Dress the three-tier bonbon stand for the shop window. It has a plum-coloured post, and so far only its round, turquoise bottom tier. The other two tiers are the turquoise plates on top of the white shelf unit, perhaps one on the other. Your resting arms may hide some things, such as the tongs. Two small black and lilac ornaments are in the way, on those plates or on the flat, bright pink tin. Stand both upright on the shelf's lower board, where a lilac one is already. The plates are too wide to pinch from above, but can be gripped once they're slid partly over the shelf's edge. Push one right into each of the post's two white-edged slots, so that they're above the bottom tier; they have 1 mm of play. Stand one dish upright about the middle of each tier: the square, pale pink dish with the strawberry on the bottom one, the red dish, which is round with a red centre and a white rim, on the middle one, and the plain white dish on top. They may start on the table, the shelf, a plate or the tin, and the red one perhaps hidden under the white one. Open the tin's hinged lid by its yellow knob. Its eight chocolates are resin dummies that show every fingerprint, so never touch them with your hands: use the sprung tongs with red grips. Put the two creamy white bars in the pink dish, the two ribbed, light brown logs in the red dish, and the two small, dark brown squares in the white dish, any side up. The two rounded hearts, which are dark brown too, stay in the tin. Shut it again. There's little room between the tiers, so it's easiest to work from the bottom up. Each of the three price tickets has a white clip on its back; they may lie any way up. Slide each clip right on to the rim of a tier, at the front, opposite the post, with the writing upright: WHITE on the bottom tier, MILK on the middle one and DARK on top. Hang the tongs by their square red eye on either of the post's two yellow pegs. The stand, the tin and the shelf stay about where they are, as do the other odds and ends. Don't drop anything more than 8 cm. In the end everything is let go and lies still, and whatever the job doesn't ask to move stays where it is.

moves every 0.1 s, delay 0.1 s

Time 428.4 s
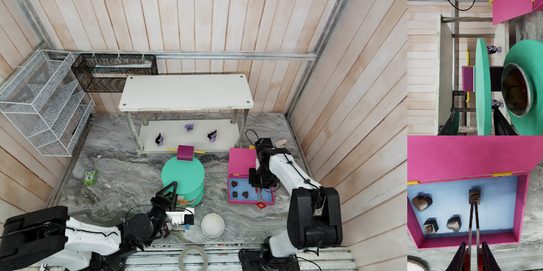C551 R557704346500600507599500486019 L477674333544500590501600499039

L496502475499493501500
L493502473499491501500
L493502474500493501500
L495502476500495501500
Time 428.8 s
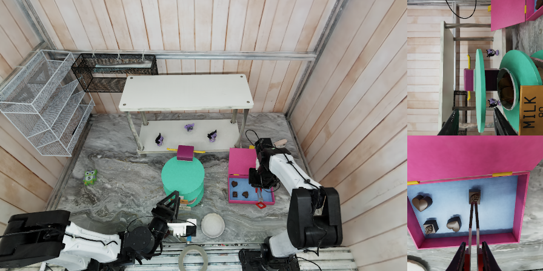C551 R557704346500600507599500486019 L479674322544500590501600499039

L494501487500496501500
L494502496500496502500
L496509497498498506484
L500516493497501510484
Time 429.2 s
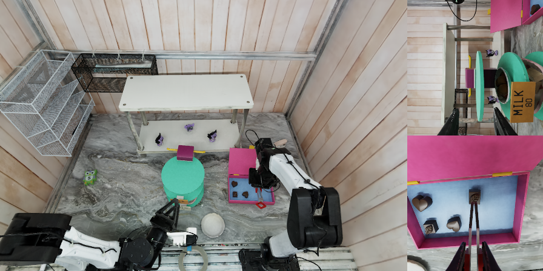C551 R557704346500600507599500486019 L478674318543501590500600499033

L505525486494507515491
L508531483492510518500
L510535482488513520500
L512539482486515520500
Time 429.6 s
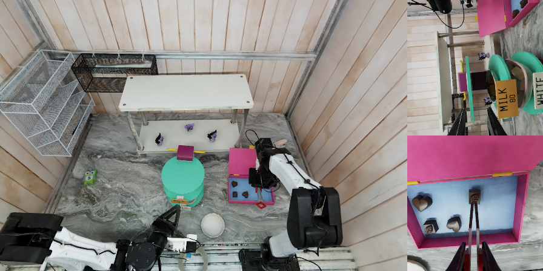C551 R557704346500600507599500486019 L481680313549512586487599494024

L512541483483516521500
L511542484482516521500
L510540486481515521500
L509536488480513520500
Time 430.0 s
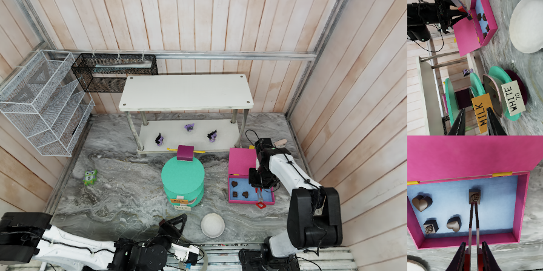C551 R557704346500600507599500486019 L486689308558533574469593483024

L508534490480512520500
L507535490480511520500
L504538490480511521500
L502539490480511522500
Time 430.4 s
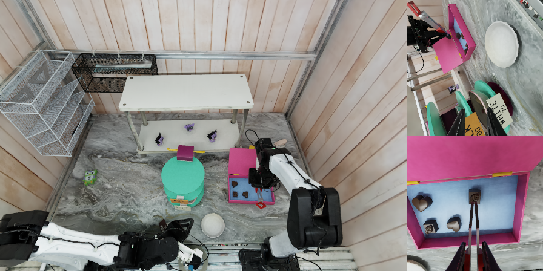C551 R557704346500600507599500486019 L491695306559554560453583471024

L502537489480511521500
L502535489480511521500
L501534488480511521500
L500533489480511521500
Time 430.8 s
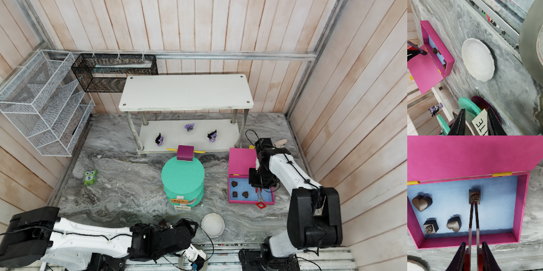C551 R557704346500600507599500486019 L494703305553573544438568462024

L496526489485509517500
L495524491487507515500
L494522492488506514500
L496521496489505513500
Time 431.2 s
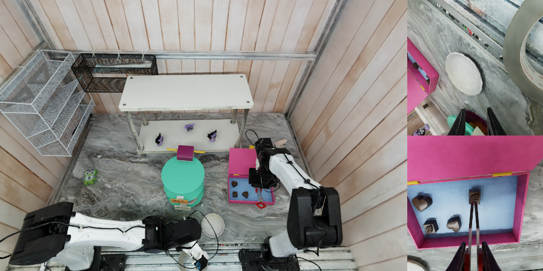C551 R557704346500600507599500486019 L497708304546583532428556458024

L495517497492504511500
L494513498494503509500
L495511499495502507500
L496510502496501506500
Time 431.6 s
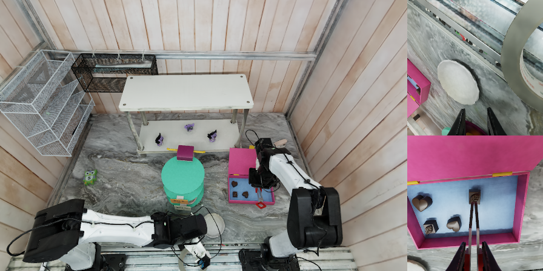C551 R557704346500600507599500486019 L498711304542587526425550457024

L497510504497500506500
L496509503497500506500
L495508501498501506500
L492508500498501505500
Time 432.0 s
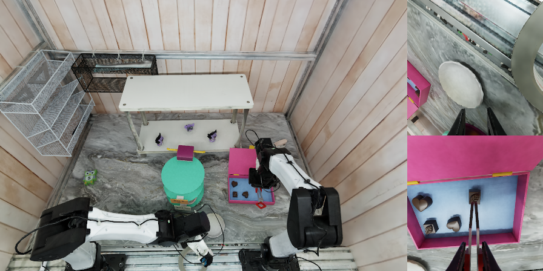C551 R557704346500600507599500486019 L500711305542587526425549456024

L491508499498501505500
L491508499497501505500
L491508499497501505500
L492508499498501505500
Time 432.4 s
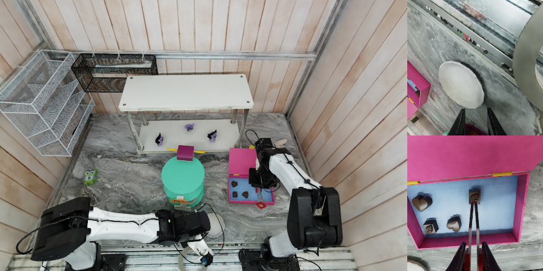C551 R557704346500600507599500486019 L499712306541588525424548456024

L494506498499500504500
L497503498
hold
hold
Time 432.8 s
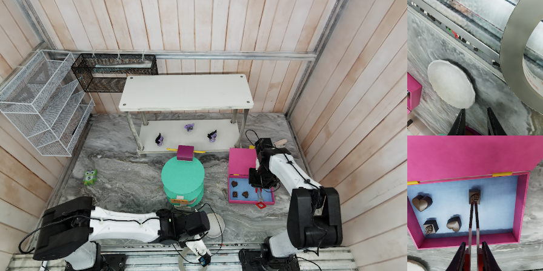C551 R557704346500600507599500486019 L497713305537590524422544455024

L501499500
L506500501
L510502502500500498500
L510505503
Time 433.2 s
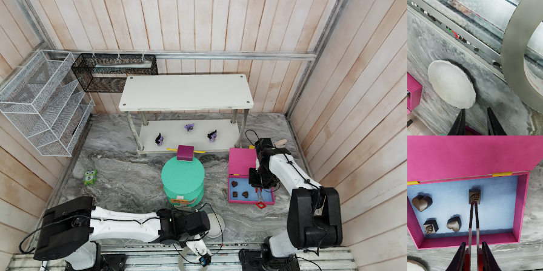C551 R557704346500600507599500486019 L499714305537590524422544455024

L508508503500500499500
L507506502
L507502502
L506498502
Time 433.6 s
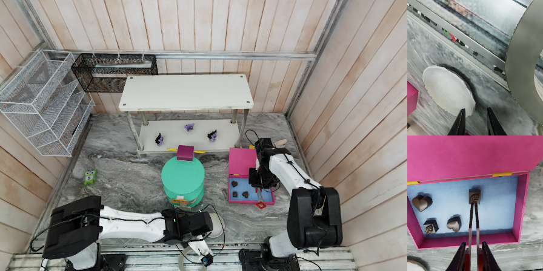C551 R557704346500600507599500486019 L499717306536590524421543455024

L506496502500500497500
L505497502
L507499502501500497500
L508502503
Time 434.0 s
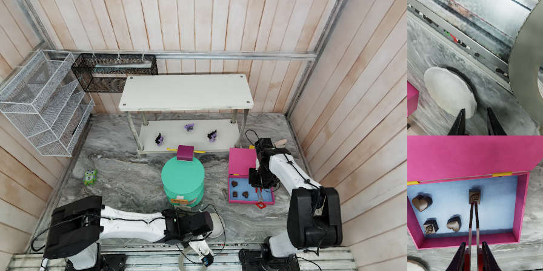C551 R557704346500600507599500486019 L500716306537590523422544455024

L507504503
L505506504
L504507504
L503506504
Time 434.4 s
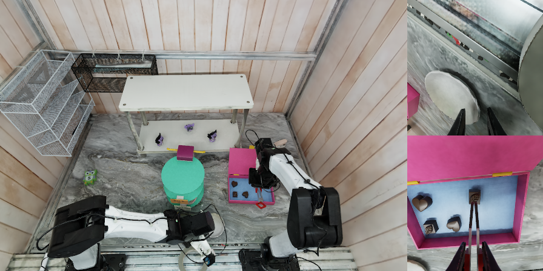C551 R557704346500600507599500486019 L502718306538590524422544456024

L502504503
L501502502
hold
hold
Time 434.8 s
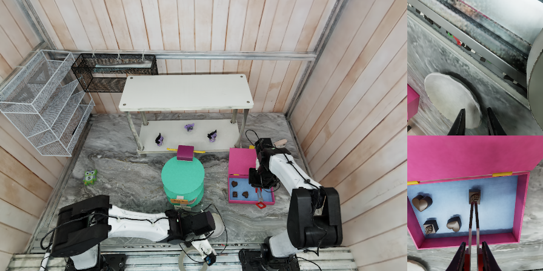C551 R557704346500600507599500486019 L502719307538589524423545456024

L499502501500500501476
L498502500500500501476
L498502500499500501491
L498502499499500501495
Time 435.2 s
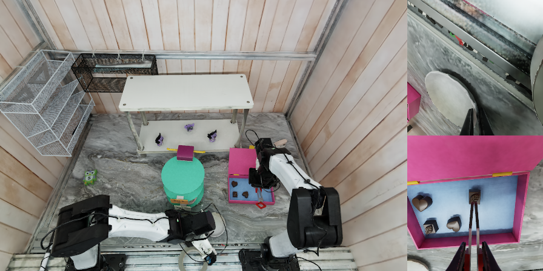C551 R557704346500600507599500486019 L503719307539589524423546456006

L498502499499500501495
L498502499500500501495
L498502499
L498502499
L498502499
L498502499
L498502499
L498502499
L498502499
L498502499
L498502500
L498502500
L498502500
L498502500
L498502500
L498502500
L498502499
L498502500
L498502500
L498502500
L498502499
L498502499
L498502500
L497502500
L498502500
L498502499
L498501499
L492494498498500504495
L486487496498501507495
L482473496497503510495
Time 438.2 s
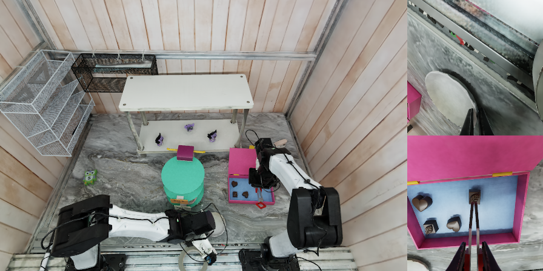C551 R557704346500600507599500486019 L503718307538589524422545456006

L476462496496506513495
L480443497496507508495
L487428498498507502495
L497412500499506494495
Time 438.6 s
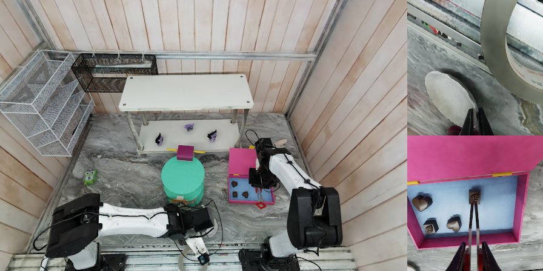C551 R557704346500600507599500486019 L493711306522596519414528458006

L505427500500505491495
L503428501500504490495
L500428501501504491495
L501415502502504490495
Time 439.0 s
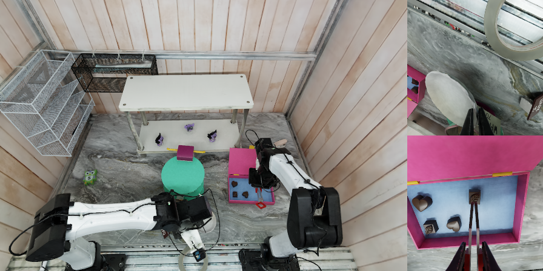C551 R557704346500600507599500486019 L491695306522596517412527461006

L506425503502503487495
L507424506503502484495
L505426509504501484495
L506426516505500483495
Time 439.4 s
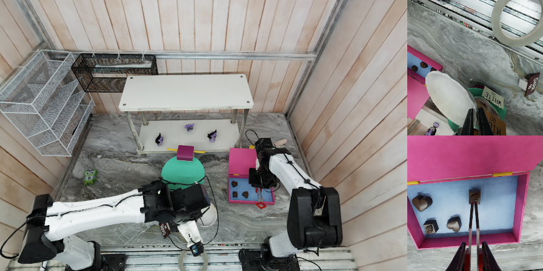C551 R557704346500600507599500486019 L491679308527595517413532463006

L506427521506499480495
L496442528506498483495
L488454534505497485495
L492461525505498486495
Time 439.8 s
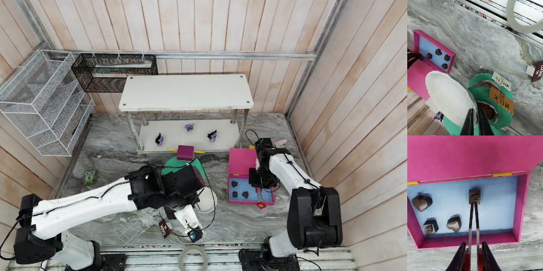C551 R557704346500600507599500486019 L489668316532592521417538460006

L492466525505497486495
L490470526506496487495
L487474529506495487495
L491475525506495488495
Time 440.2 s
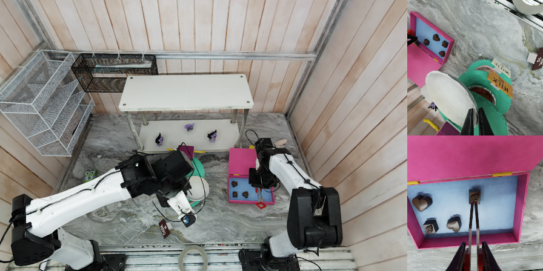C551 R557704346500600507599500486019 L482668325531592523420539454006

L495475521507496488495
L498475518507496488495
L497476519507496488495
L497475520507495488495
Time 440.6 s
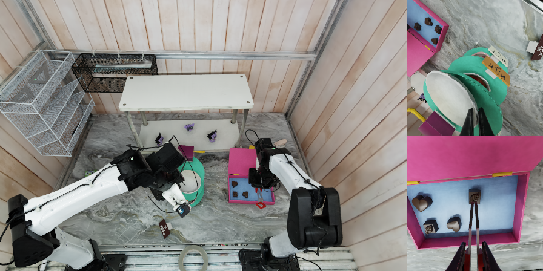C551 R557704346500600507599500486019 L477670330528593525423537448006

L502473516508497487495
L503474512507498488495
L503475510507498489495
L502476510507498490495
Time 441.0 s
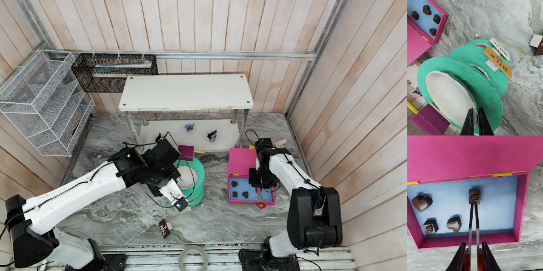C551 R557704346500600507599500486019 L475670333529592527426539446006

L501477510507498490495
L500479511507498491495
L499479511506497491495
L501479509506498491495
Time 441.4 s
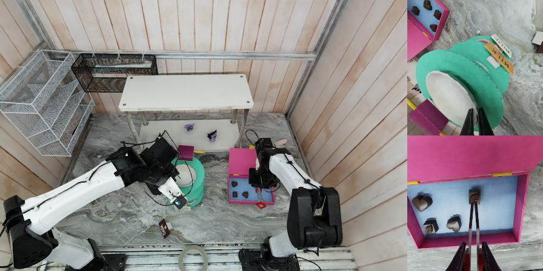C551 R557704346500600507599500486019 L474671335529591528427540445006

L502479506506499492495
L503479505506499492495
L503479504506500492495
L504479504506500492495
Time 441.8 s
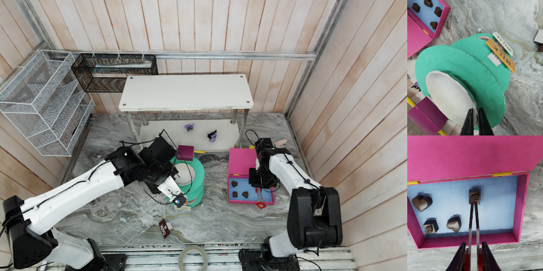C551 R557704346500600507599500486019 L474671336529591529428541444006

L503479504505500492495
L504479504505500493495
L506481504505500493495
L507486503504500494495
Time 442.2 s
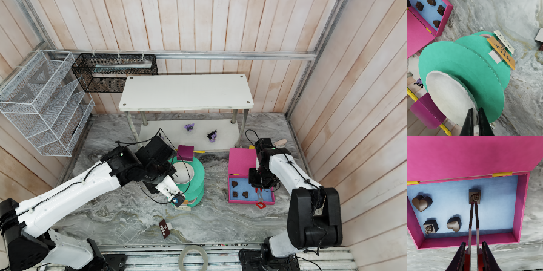C551 R557704346500600507599500486019 L473668336531590531429544445006

L507490503503500496495
L506493503502500497495
L504495502
L503497501
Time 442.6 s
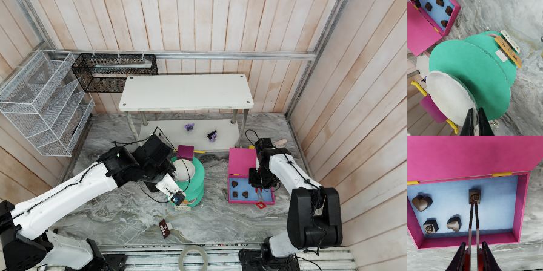C551 R557704346500600507599500486019 L474666337535588533431548446006

hold
hold
hold
R500500500500500500519 L500505501
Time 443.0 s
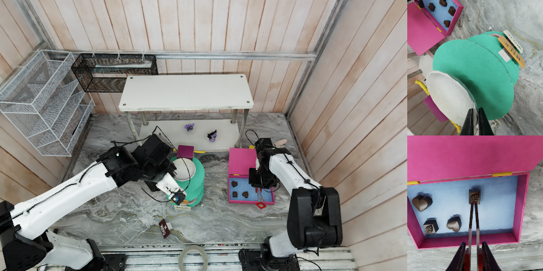C551 R557704346500600507599500486019 L474665337535587534431548446006

R500500500500500500519 L501510502500500499495
R500500500500500500512 L501510502
L500514500
L498515498
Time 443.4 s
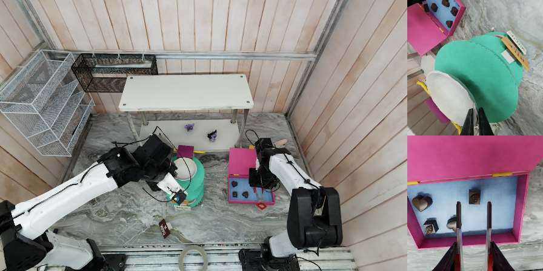C551 R557704346500600507599500486038 L475666338537586534432550447006

L498516497
L496516497
L496514497499500502495
L496513497
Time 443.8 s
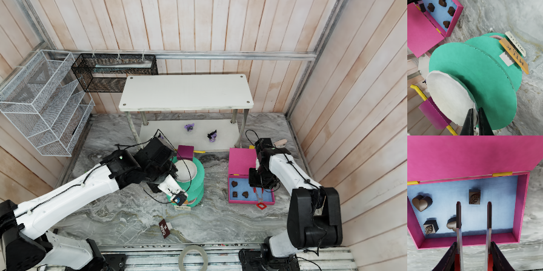C551 R557704346500600507599500486038 L475670338536587534432550446006

L496511497
L496510497
L496508497499500502514
L496506497499500502510
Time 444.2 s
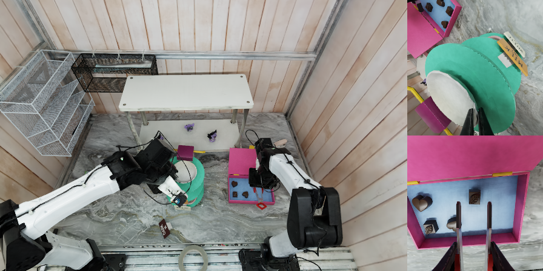C551 R557704346500600507599500486038 L475671338536587534432549446007

L495507498499500502508
L495507497
L495507497
L496507497
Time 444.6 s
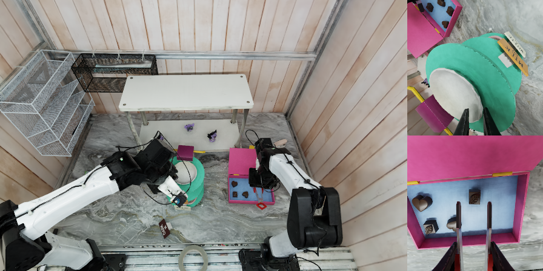C551 R557704346500600507599500486038 L475671337536587534432549446016

L497505498
L498503499
L498502499
L498501500
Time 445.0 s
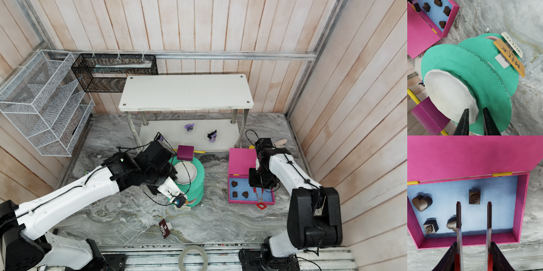C551 R557704346500600507599500486038 L475672337536587533431549446016

L498501500
L498501499
hold
hold
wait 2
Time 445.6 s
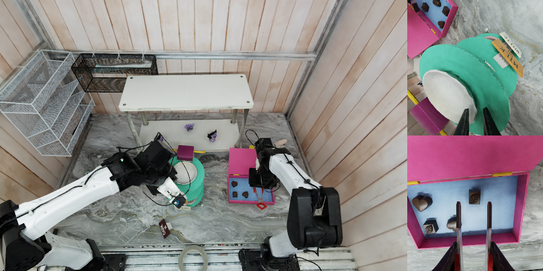C551 R557704346500600507599500486038 L474672337535588533431548446016

hold
R500502500499497500500 L495494496
R501504500498495500500 L490487491499500502500
R502505500498494500500 L488479490499498501500
R502506500497494500500 L489473491499497499500
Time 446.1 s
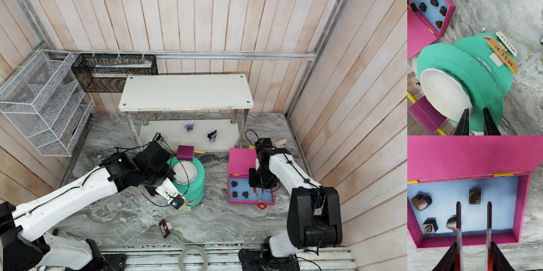C551 R557705346501600505599500488038 L472671335533589532430546445016

R502504500498495500500 L491476496498490495500
R501503501499496500500 L491482499496483492500
R500505503 L489489500494479491500
R500509504501498501500 L488492503493476490500
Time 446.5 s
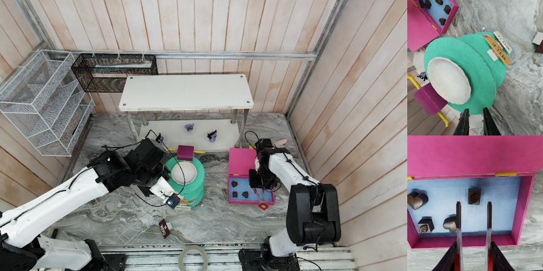C551 R557706345501600504600500491038 L469665333534588533438548438016

R500512504 L485494504493476491500
R500515502 L484497504492476491500
R500517498 L484500503492476492500
R499517496498499501500 L483502503492476492500
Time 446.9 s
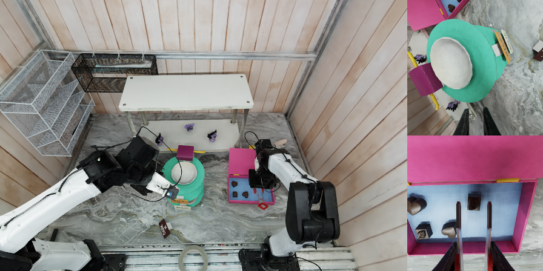C551 R558709346501600505600500492038 L464663334533587536457548423016

R499513496 L484502504492477491500
R499508498 L483502505492476491500
R499505498 L484502505493477491500
R499504498 L485503504493477491500
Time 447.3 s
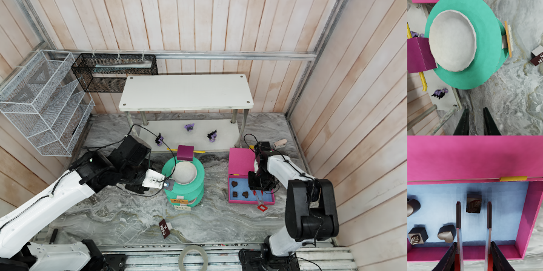C551 R558711346501600504600500492038 L458664336531587538479545413016

R499504497499499501494 L485503504493477491500
R499504497499499500494 L485503505493477490500
R500504497499499500488 L485503506493477490500
R500503498499500500488 L485504506494477490500
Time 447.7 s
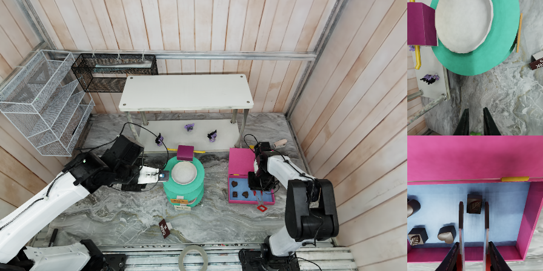C551 R558712346500600504600500492030 L452665337528587540502541409016

R500502499500500500488 L487504505494478490500
R500501499500500500488 L488504505494478489500
R500501499500500500494 L488503507495477489500
R500501499499500500494 L489503508495477489500
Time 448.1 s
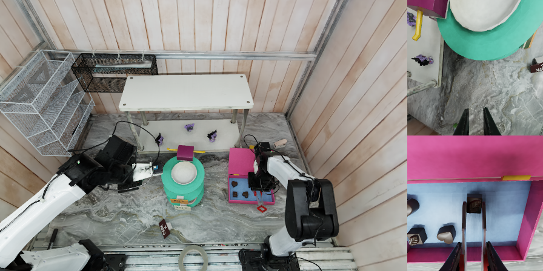C551 R558712346500600504600500492029 L446667338524588541524535410016

R500501499500500500494 L489503508496477489500
R500501499500500500504 L489503509496477489500
L489504509497477489500
L489503510497477488500
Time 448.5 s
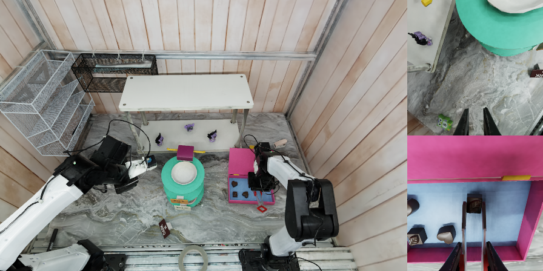C551 R558712346500600504600500492029 L441669339521589542546529416016

L489504510497477488500
L490503511498477488500
L490503511498478489500
L490503511498478489500
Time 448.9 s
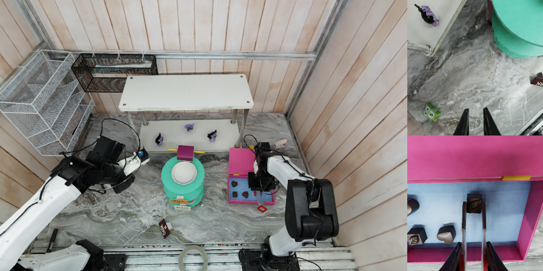C551 R558712346500600504600500492029 L436671341518589542566521428016

L489503511498477489500
L490504510498477489500
L490504510498477489500
L489504510499477489500
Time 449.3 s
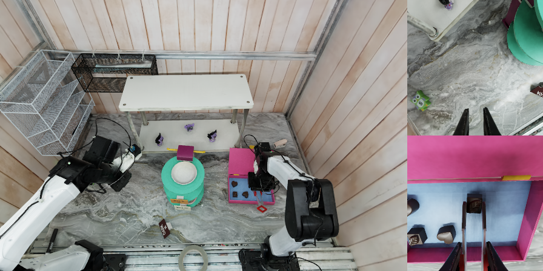C551 R558712346500600504600500492029 L431674342514590542581514443016

L488504511499477489500
L489504510499479490500
L494502510500484491500
L496502509500487493500
